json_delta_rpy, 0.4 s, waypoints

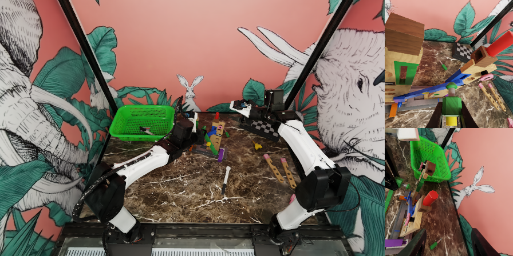R 437 -129 330, 52 75 -42, 80 -25 54, 56. L 387 2 242, 70 -57 -43, -36 -80 48, 20. Camera -122 54 879, 64 0 -77, 1 -100 1

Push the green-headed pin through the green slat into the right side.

{"right": {"position": {"x": 1.0, "y": 0.0, "z": -1.9}, "rotation": {"roll": -0.1, "pitch": 0.4, "yaw": -0.1}}, "left": {"position": {"x": 15.5, "y": 5.6, "z": -8.9}, "rotation": {"roll": -5.4, "pitch": 3.0, "yaw": 5.4}, "grip": 0.00}}
